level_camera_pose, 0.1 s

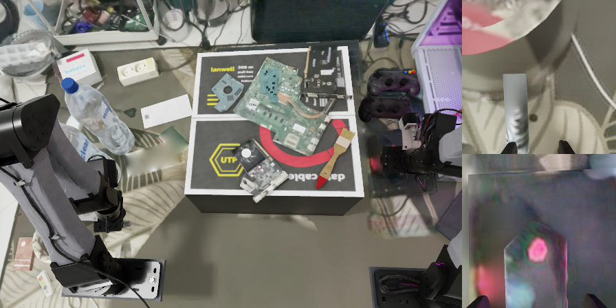R 363 866 310, 1 93 36, 100 0 -4, 75. L -416 863 170, -38 93 0, -11 -5 99, 34. Camera 701, -9 93 37, 100 10 0
R591717327501593536600500496075 L396716292462593500489495599034

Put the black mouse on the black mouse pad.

R591701328501593536600500496076 L401703288464593494487501599035
